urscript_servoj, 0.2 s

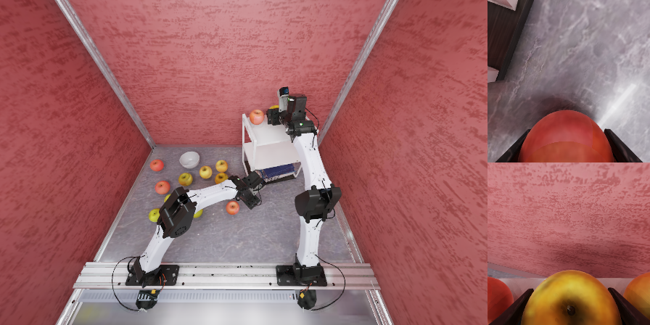R joints 7 124 140 -35 -7 -3, 603 -214 389, 92 23 -31, 24 -97 1, 76. L joints -51 132 106 -43 0 0, 329 -107 27, 22 -27 -94, -79 -62 0, 67. Camera -52 -62 799, 64 -1 -77, 0 -100 1
servoj([0.1137, 2.1557, 2.4505, -0.6152, -0.1305, -0.0461]) # right
rq_move(42) # right
servoj([-0.8988, 2.3062, 1.8501, -0.7588, -0.0002, 0.0082]) # left
rq_move(68) # left

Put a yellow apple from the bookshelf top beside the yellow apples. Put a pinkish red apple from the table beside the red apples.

servoj([0.1033, 2.2056, 2.7169, -0.8227, -0.1387, -0.0570]) # right
rq_move(158) # right
servoj([-0.8981, 2.2643, 1.9710, -0.9307, 0.0013, 0.0083]) # left
rq_move(180) # left
